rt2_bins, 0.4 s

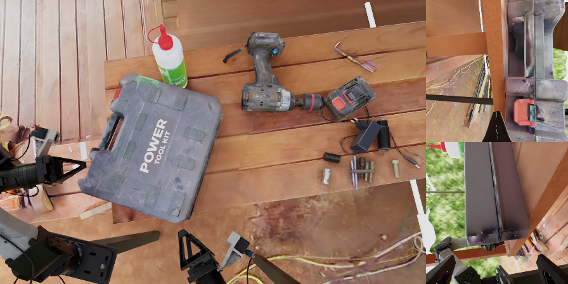R 106 46 56, 72 67 -16, -12 -11 -99, 93. L 217 363 0, 44 -88 -19, -1 -21 98, 0. Camera 157 -1 769, 25 5 -97, 22 -98 0

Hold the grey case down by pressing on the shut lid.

0 128 128 128 128 128 128 0 127 128 128 127 129 127 255
